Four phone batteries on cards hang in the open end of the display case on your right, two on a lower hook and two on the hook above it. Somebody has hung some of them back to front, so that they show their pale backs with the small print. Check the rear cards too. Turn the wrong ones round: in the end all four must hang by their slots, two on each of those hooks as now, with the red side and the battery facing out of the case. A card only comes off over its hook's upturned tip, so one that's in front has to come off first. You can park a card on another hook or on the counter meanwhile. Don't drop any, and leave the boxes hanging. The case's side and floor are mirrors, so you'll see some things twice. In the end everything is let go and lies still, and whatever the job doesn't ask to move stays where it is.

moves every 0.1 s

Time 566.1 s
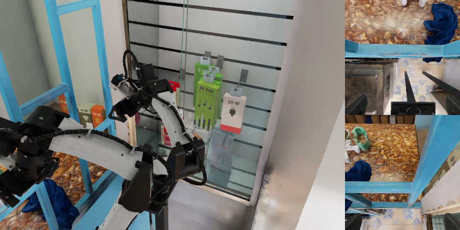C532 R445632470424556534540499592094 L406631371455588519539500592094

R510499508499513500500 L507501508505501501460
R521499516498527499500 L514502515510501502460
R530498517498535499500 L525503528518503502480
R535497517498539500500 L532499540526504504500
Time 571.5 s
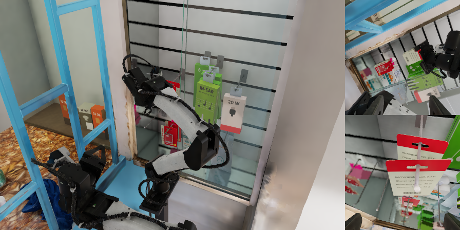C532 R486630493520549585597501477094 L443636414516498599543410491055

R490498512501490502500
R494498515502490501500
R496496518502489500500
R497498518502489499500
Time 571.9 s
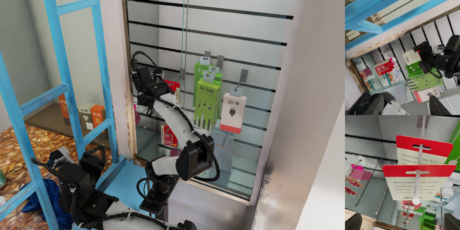C532 R488631496518549585598502478094 L443636414516498599543410491055

R498498519502488498500
R498499517502489499500
R500498515502492500500
R501496513503496501500
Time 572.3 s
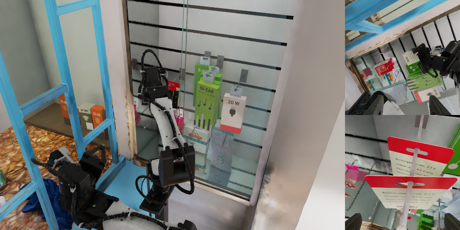C532 R491633500517550585598501480094 L443636414516498599543410491055

R502494512503500501500
R501494513503501501500
R501495514502502501500
R501496516501502500500
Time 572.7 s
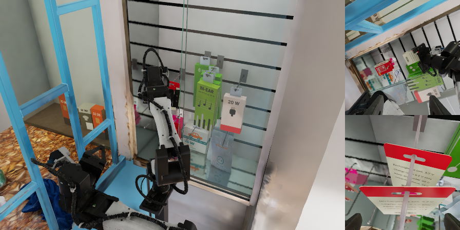C532 R492633502518549585598501479094 L443636414516498599543410491055

R501496516501502500500
R501495515
R502494513
R504495511502502500500
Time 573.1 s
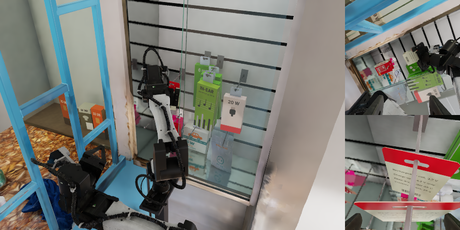C532 R493633505519550585597501477094 L443636414516498599543410491055

R505496509501503500500
R503497508
R501496507
R501495505
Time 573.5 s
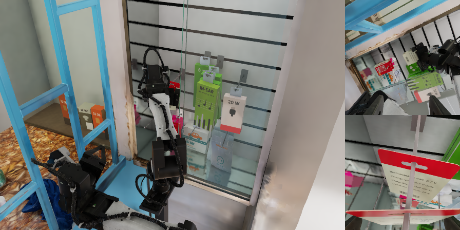C532 R493634506521551584597501476094 L443636414516498599543410491055

R501494505
R501494505
R501494505
R501494504
R501494503
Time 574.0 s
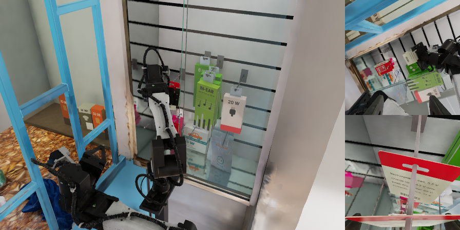C532 R493634507521551584597501476094 L443636414516498599543410491055

R501494501
R501494501
R501495500
R501495500
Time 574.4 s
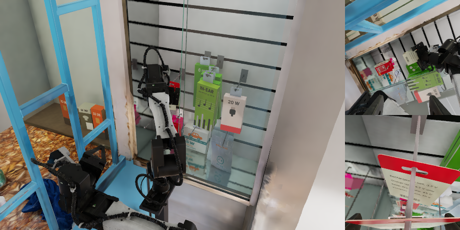C532 R493633507521550584597501475094 L443636414516498599543410491055

R500497500
hold
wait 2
R501500499
R502500499
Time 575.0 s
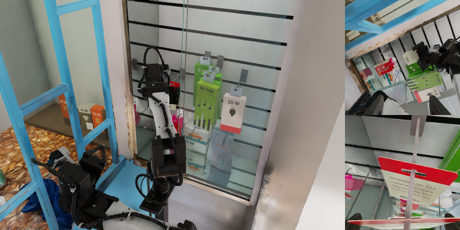C532 R494632507521549584597501475094 L443636414516498599543410491055

R502500499
hold
hold
hold
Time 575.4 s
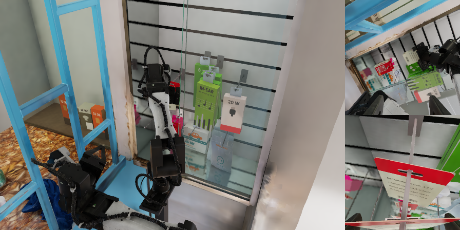C532 R494632507522549584597501474094 L443636414516498599543410491055

hold
R499500499500498501476
R499500499500498501476
R498500499500499501488
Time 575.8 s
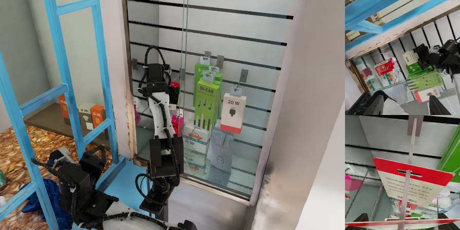C532 R495633507522550584597501474079 L443636414516498599543410491055

R498500500500499500492
R498500500500499500492
R499500499500499500492
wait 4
R503506491495507502490
R506511483490513504490
R504509477485516505490
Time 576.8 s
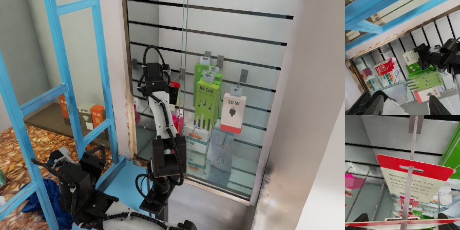C532 R493632505521552583596503473079 L443636414516498599543410491055

R505510475482519505490
R504512474480519504490
R504512472480519503490
R506509476484516501490
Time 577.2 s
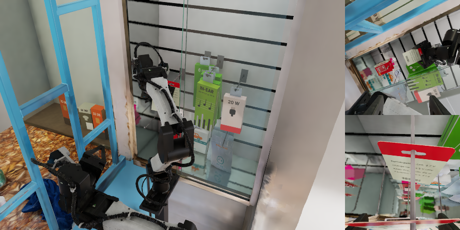C532 R490632501524566571593506463079 L443636414516498599543410491055

R508506481488513499490
R510504485492509497490
R509501488495507496490
R509501490496505495490
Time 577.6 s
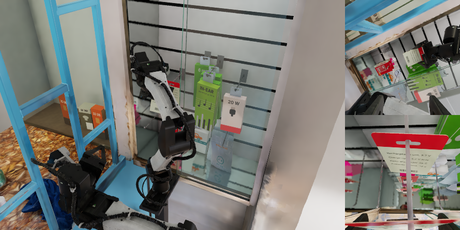C532 R489632499525570566591506459079 L443636414516498599543410491055

R509500491496505495490
R510501491496505494490
R509501491496505494490
R509501491497505494490
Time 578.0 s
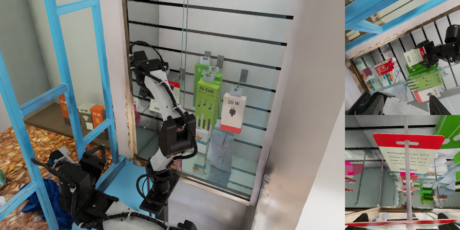C532 R489630498525570566591507459079 L443636414516498599543410491055

R509501491497505494490
R509502491496505494490
R509503490496505494490
R509504490496505494490
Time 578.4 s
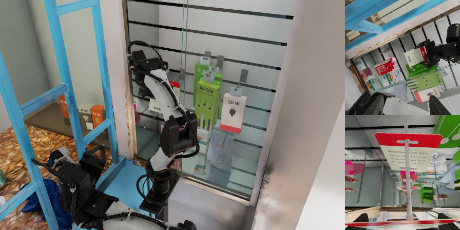C532 R489630496525571566591507458079 L443636414516498599543410491055

R509504490496505494490
R508504491497504494490
R506503492498503494490
R507503493498503494490
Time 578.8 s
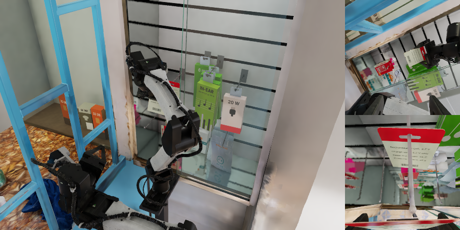C532 R487630495524571566591507459079 L443636414516498599543410491055

R509503494497504494490
R512503494497505494490
R512503495497505494490
R511503495497505494490
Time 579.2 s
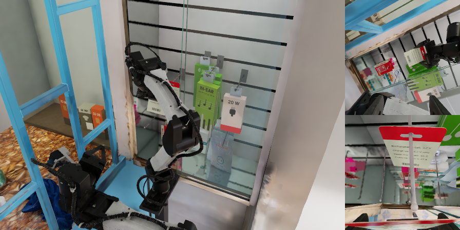C532 R487630495524571566591507460079 L443636414516498599543410491055

R511503495497504494490
R509502496498504495490
R507501497499503496490
R504501498499502497490
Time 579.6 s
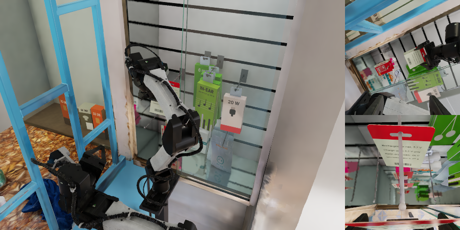C532 R490631494530571564590502456079 L443636414516498599543410491055

hold
hold
hold
hold
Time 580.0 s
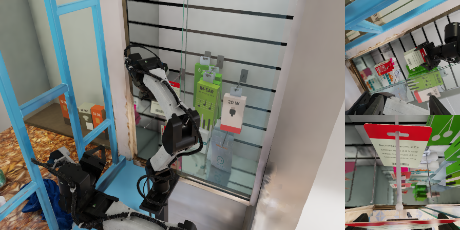C532 R490631494531571563589501455079 L443636414516498599543410491055

hold
R489507493497497508490
R479514485493494515490
R467520476490490521490
R459524471487488525490
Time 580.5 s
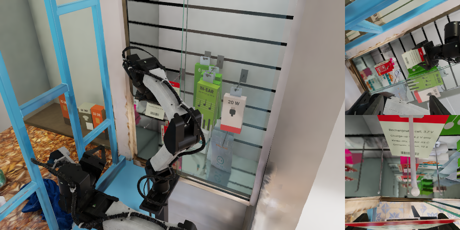C532 R484634491520577561592508461079 L443636414516498599543410491055

R455524465486487527490
R455525462484487528490
R455526458482487527490
R456526456480487526490
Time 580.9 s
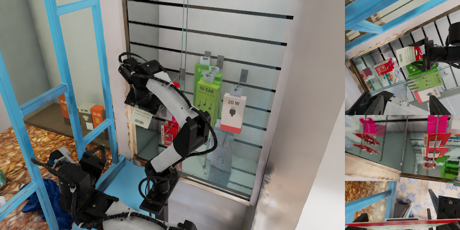C532 R472637483494583555592526471079 L443636414516498599543410491055

R457522453478487524490
R459519450476487523490
R463514447474487521490
R466512444472487519490
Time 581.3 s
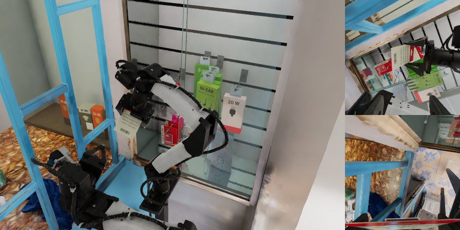C532 R459641468465587535588544480079 L443636414516498599543410491055

R470507441471487517490
R473503438470487515490
R476498437469487512490
R478494437468487510490
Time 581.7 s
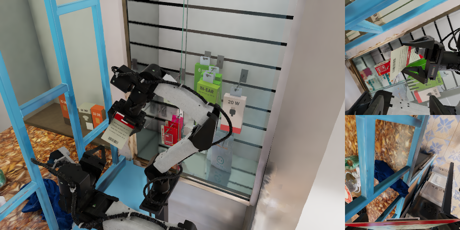C532 R451641451451587508585550482079 L443636414516498599543410491055

R481490438468487507490
R481487438468487505490
R481487443472487503490
R482489449475488502490
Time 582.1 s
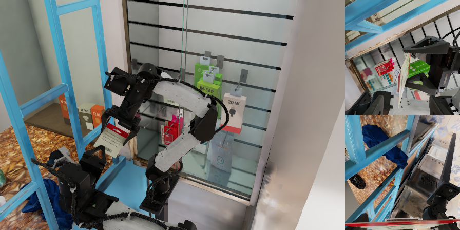C532 R448640436451585483587547482079 L443636414516498599543410491055

R484492459480489501490
R486495465485490500490
R489495474489492501490
R491495481491494503490
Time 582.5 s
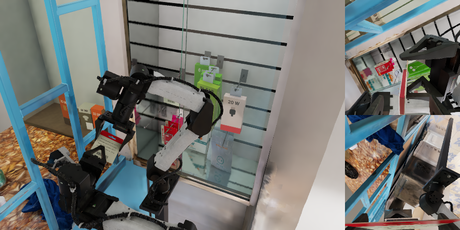C532 R445641427457585469590541485079 L443636414516498599543410491055

R492494488492497504490
R494494489493497504490
R494494490493497504490
R495494490493497504490
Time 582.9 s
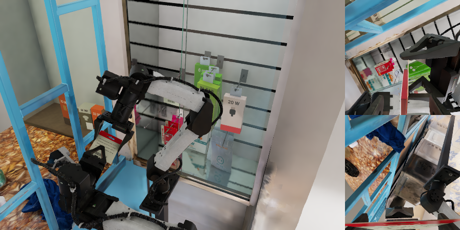C532 R444640426456584468590541485079 L443636414516498599543410491055

R496495491494497503490
R497497494496498502490
R499499496
hold
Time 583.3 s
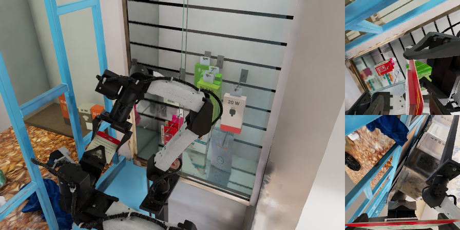C532 R443639423455581462589543485079 L443636414516498599543410491055

R500502500
R501503501
R501503501
R501503501
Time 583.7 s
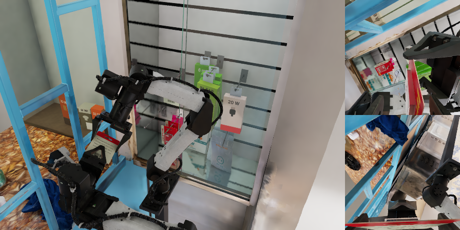C532 R443639423455581462589543485079 L443636414516498599543410491055

R501502501
hold
hold
hold
L500500500500500500460
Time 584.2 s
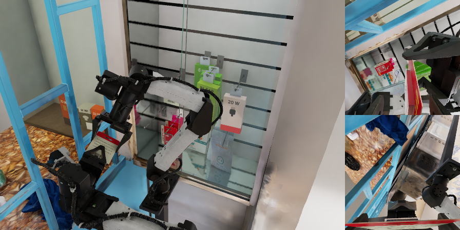C532 R443639423455581462589543485079 L443636414516498599543410491055

L500500500500500500460
L500500500500500500466
L500500500500500500484
L499501500500499499494
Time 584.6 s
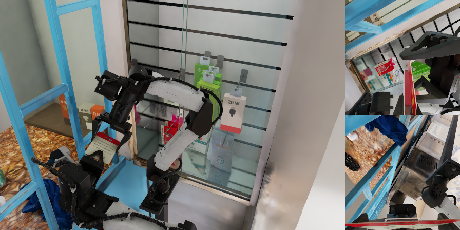C532 R443639423455581462589542485079 L443636414516497599544411490007

L499501500499499499494
L499501500499499499494
R500500500500500500516
R500500500500500500516
R500499500500500500512
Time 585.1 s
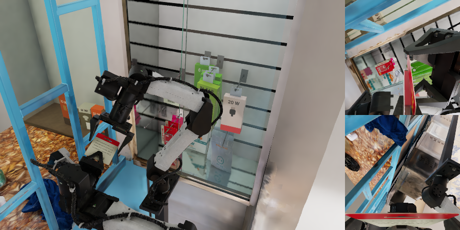C532 R443640423455581462589542485093 L443637414515498599541409492007

L500497499
L501495499501501503494
L502495499502501503494
L499501500502501505494
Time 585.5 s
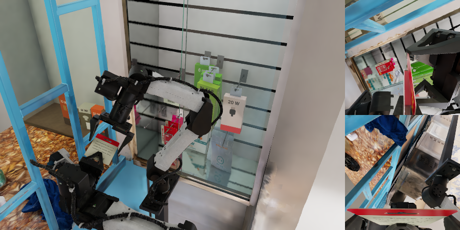C532 R443640423455581462589542485093 L443638414515498599541409492007

L496508501502501507494
L492517502503501517494
L488527503504500526494
L488527503507500545494
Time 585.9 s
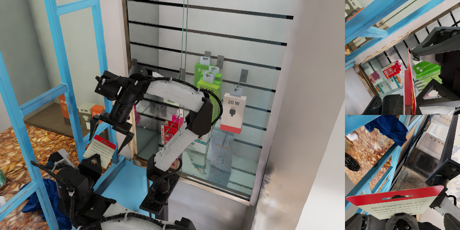C532 R443640423455581462589542485093 L440641414513498599556418491007

L492523502510500562494
L497514501513500577494
L500509500514500585494
L502506499514500589494
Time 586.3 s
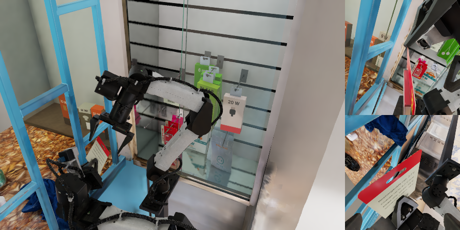C532 R443639423455581462589542485093 L438644415513496599596474487007

L502506499514500589494
L502508499513500589494
L501509500513499588494
L501510500513499588494
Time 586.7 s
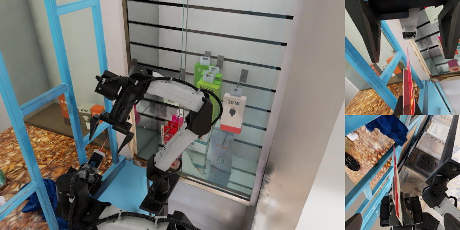C532 R443639423455581462589543485093 L439643415514495599586550491007

L501510500513499587494
L502510500513499586494
L502509499512499585494
L503507499511499577494
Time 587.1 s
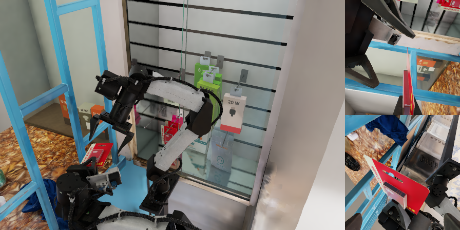C532 R443639423455581462589543485093 L440643414515495599505600505007

L505504499510500569494
L504504499506501545494
L504504499503501526494
L504503499501502511494
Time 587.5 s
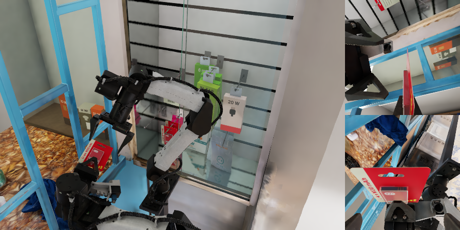C532 R443639423455581462589543485093 L440644414515495599458590511007

L504503499499502504494
L504503499
L504503499499502499494
L503502499499502498494
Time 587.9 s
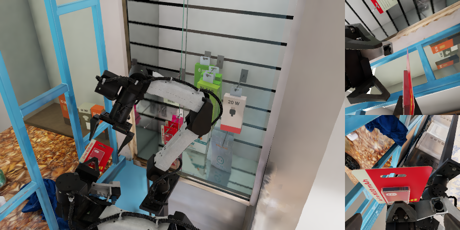C532 R443639423455581462589542485093 L441644414516496599455588511007

L502502500499502498494
L501502500
hold
hold
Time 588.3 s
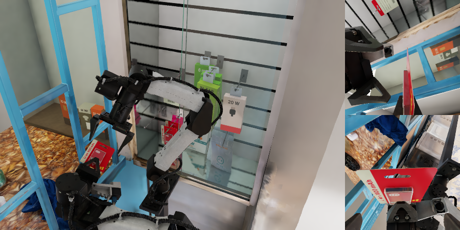C532 R443639423455581462589542485093 L442644414518496598455589512007

hold
hold
hold
hold
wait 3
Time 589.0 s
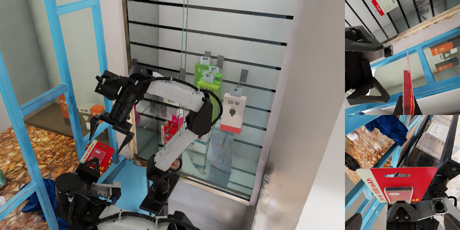C532 R443639423455581462589542485093 L442644414518496598456589511007

hold
L502497499
L505493499500500498494
L508489498
L511485497500501500494
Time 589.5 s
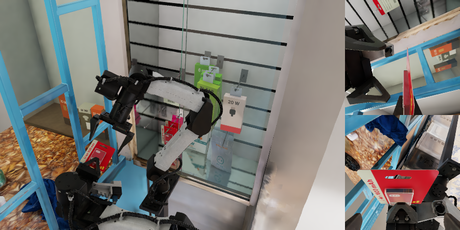C532 R443639423455581462589542485093 L442643414518496598459590511007

L511485498
L510487498500501499494
L508490498
L508491499
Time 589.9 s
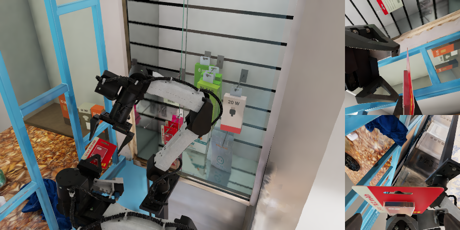C532 R443639423455581462589542485093 L444640413518497598461591510007

L508489499
L509488499
L508488498501500503494
L507489498501499503494
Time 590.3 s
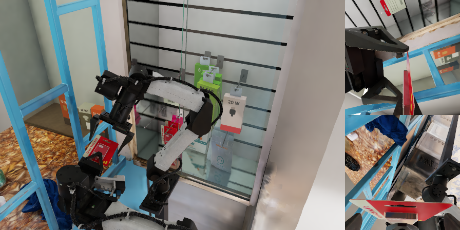C532 R443639423455581462589542485093 L445638413519497598462592510007

L505492499502499503494
L504494499502499504494
L503496500502499503494
L502496500502499503494
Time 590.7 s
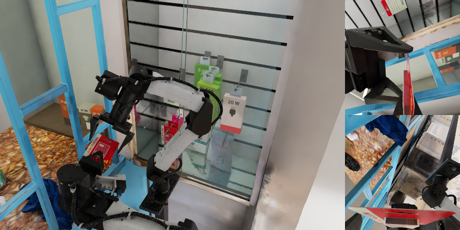C532 R443639423455581462589542485093 L446636413519497598462592510007

L502496500502499504494
L502496500502499504494
L501497500502499504494
L500497500501499503494
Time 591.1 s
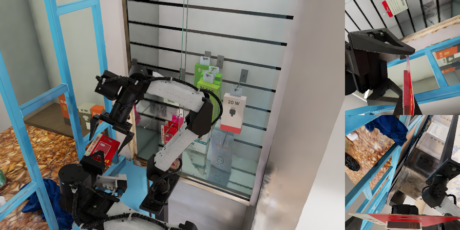C532 R443639423455581462589542485093 L447636413519496598461591511007

L499498500
hold
hold
hold
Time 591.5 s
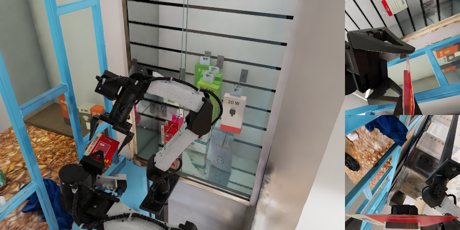C532 R443639423455581462589542485093 L447636413518496598460591511007

hold
hold
R500500500500500500477
R500500500500500500477
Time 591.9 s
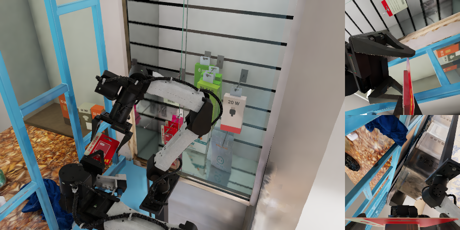C532 R443639423455581462589543485081 L447635413518496598458590511007

R500500500500500500487
R500501500500500500492
R500501500500500500492
R500501500500500500492
L499501500500500499540
L499501500500500499540
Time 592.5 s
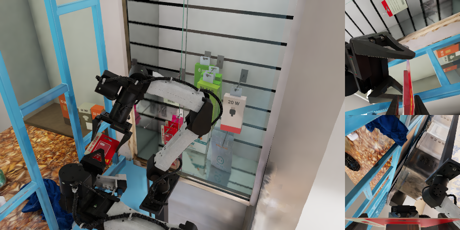C532 R443639423455581462589543485079 L447635413519496598458590511032

L500501500500500499535
L500501500500500499509
hold
hold
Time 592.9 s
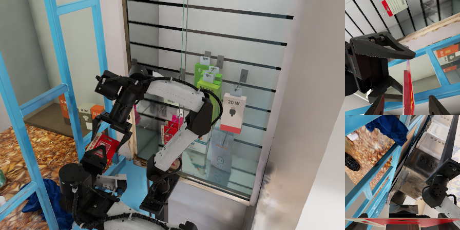C532 R443639423455581462589543485079 L447635413518496598459590511053

hold
hold
R506504511505501500490 L499501501
R512506522511502501490 L499502501
